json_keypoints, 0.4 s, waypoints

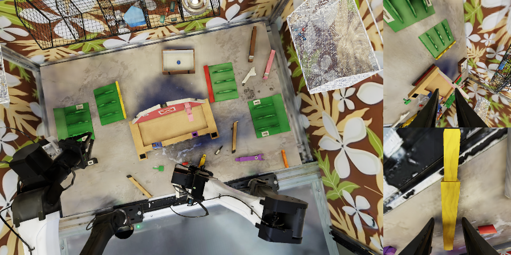R 108 -71 15, 0 -1 -100, 53 85 0, 48. L 337 266 228, 60 -30 -74, 68 -31 67, 29. Camera 248 -70 867, 8 -2 -100, -21 -98 0
{"right": {"points": [107.9, -70.8, 135.3, 90.1, -100.1, 15.4, 126.0, -42.7, 15.1]}, "left": {"points": [265.1, 301.5, 317.1, 353.4, 257.9, 244.3, 320.1, 273.3, 211.3]}}

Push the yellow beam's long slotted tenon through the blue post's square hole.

{"right": {"points": [108.0, -70.9, 134.7, 101.5, -81.4, 14.7, 114.8, -60.5, 14.7]}, "left": {"points": [265.1, 300.6, 317.3, 353.8, 257.6, 244.4, 319.8, 273.1, 211.2]}}
